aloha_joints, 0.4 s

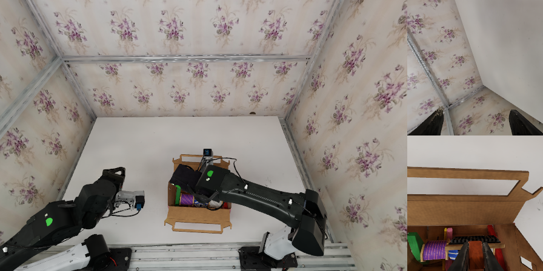R joints 63 84 75 -67 39 62, 225 -86 210, 65 -12 -75, -8 -99 8, 16. L joints -54 36 48 -53 -40 76, 196 219 259, 87 -8 -49, -44 31 -84, 76. Camera -141 -57 885, 65 -1 -76, -1 -100 1
[-0.940, 0.633, 0.845, -0.929, -0.704, 1.324, 0.82, 1.105, 1.474, 1.315, -1.168, 0.680, 1.078, 0.18]

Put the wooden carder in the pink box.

[-0.940, 0.633, 0.845, -0.929, -0.704, 1.324, 0.84, 1.092, 1.465, 1.096, -0.898, 0.692, 1.061, 0.00]
